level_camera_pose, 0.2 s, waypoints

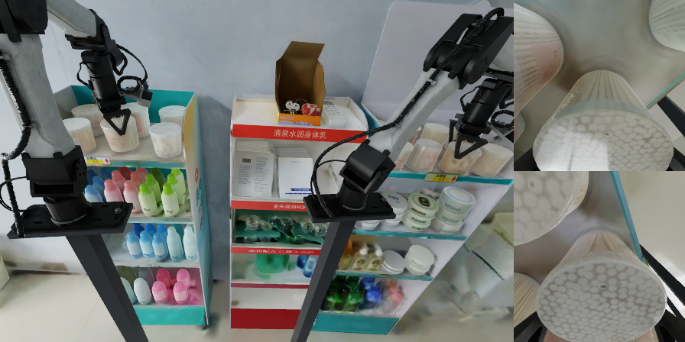R 624 333 652, -3 100 -1, -43 -2 -90, 93. L -391 332 675, 1 100 3, 61 2 -79, 90. Camera 408, 4 57 82, 100 -6 0
R656583413497600499457498410093 L402583419501600503561502421090

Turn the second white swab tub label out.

R661584411498600499453499412094 L402583419500600503570502429086
